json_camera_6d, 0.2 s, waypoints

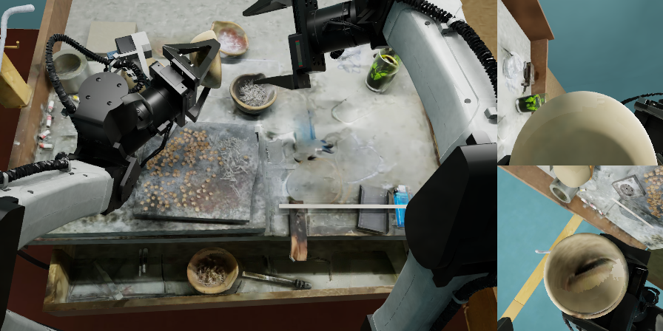R 12 -172 585, -87 7 48, 16 98 14, 94. L -60 -153 612, 66 -66 36, 17 -33 -93, 86. Camera 703, 6 -45 -89
{"right": {"position": [0.012, -0.172, 0.585], "rotation": [0.461, -0.197, 0.865, 0.158, 0.978, 0.139], "gripper": 0.094}, "left": {"position": [-0.060, -0.153, 0.612], "rotation": [-0.728, -0.676, 0.112, 0.167, -0.333, -0.928], "gripper": 0.086}}

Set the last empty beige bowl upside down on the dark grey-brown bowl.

{"right": {"position": [0.044, -0.154, 0.571], "rotation": [0.541, -0.400, 0.739, 0.282, 0.915, 0.288], "gripper": 0.094}, "left": {"position": [-0.053, -0.167, 0.629], "rotation": [-0.676, -0.736, -0.030, 0.357, -0.292, -0.887], "gripper": 0.075}}
